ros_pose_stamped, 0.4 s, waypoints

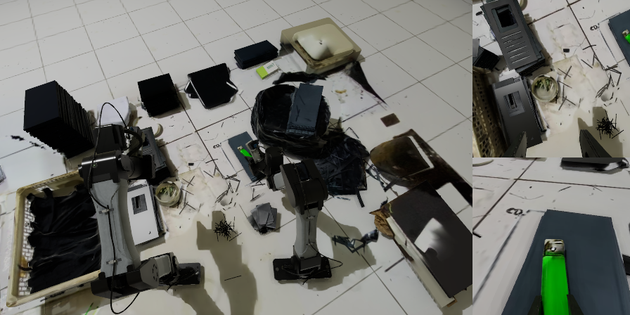R 466 -73 25, 71 53 -46, 60 -80 0, 22. L 275 264 315, 46 -3 -89, 0 -100 4, 50. Camera -92 -11 987, 50 0 -87, -4 -100 -2
right_pose: {position: {x: 0.4658, y: -0.0727, z: 0.0254}, orientation: {x: -0.810, y: -0.273, z: -0.492, w: 0.164}}
right_gripper: {position: 0.0220}
left_pose: {position: {x: 0.2748, y: 0.2640, z: 0.3145}, orientation: {x: 0.971, y: 0.004, z: 0.237, w: 0.018}}
left_gripper: {position: 0.0501}

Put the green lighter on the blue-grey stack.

right_pose: {position: {x: 0.4691, y: -0.0827, z: 0.0233}, orientation: {x: -0.816, y: -0.258, z: -0.494, w: 0.156}}
right_gripper: {position: 0.0480}
left_pose: {position: {x: 0.2781, y: 0.2715, z: 0.3260}, orientation: {x: 0.966, y: -0.006, z: 0.258, w: -0.005}}
left_gripper: {position: 0.0505}
